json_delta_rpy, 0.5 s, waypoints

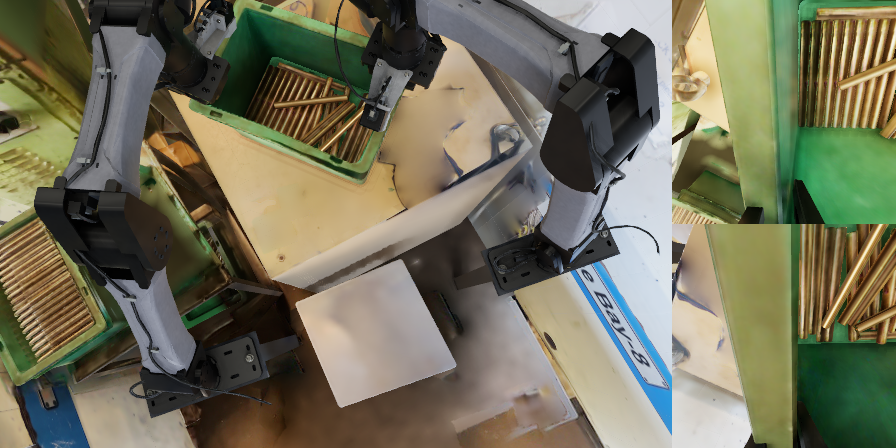R 321 -158 148, 1 -1 -100, 69 72 0, 16. L 420 130 142, 9 -4 -99, -69 -72 -4, 18. Camera 2 -5 865, 19 2 -98, -33 -94 -8

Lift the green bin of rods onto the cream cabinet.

{"right": {"position": {"x": -10.8, "y": 0.3, "z": -14.8}, "rotation": {"roll": -0.6, "pitch": 2.0, "yaw": -0.4}, "grip": 0.00}, "left": {"position": {"x": 1.9, "y": -6.1, "z": -10.9}, "rotation": {"roll": -0.1, "pitch": -1.2, "yaw": -0.4}, "grip": 0.00}}
